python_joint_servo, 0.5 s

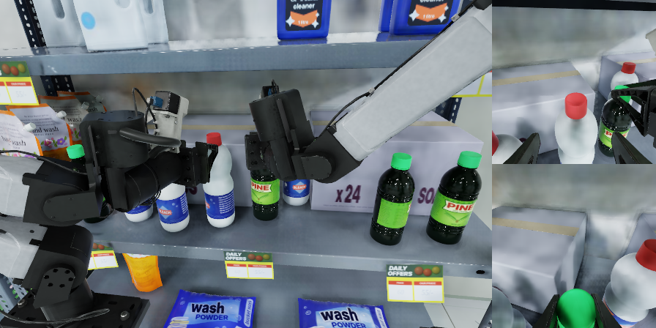R joints 64 98 50 29 47 14, 304 35 188, 94 26 -22, 27 -96 0, 31. L joints -62 35 9 21 -47 -3, 219 154 212, 96 -27 -6, -27 -96 -1, 69. Camera -250 -13 410, 89 15 -43, 14 -99 -4
right.servo_j([1.123, 1.706, 0.866, 0.512, 0.815, 0.247])
right.gripper.move(0.031)
left.servo_j([-1.088, 0.615, 0.155, 0.370, -0.815, -0.060])
left.gripper.move(0.069)

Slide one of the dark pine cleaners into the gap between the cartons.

right.servo_j([0.974, 1.825, 1.065, 0.562, 0.676, 0.162])
right.gripper.move(0.000)
left.servo_j([-1.087, 0.619, 0.161, 0.374, -0.810, -0.058])
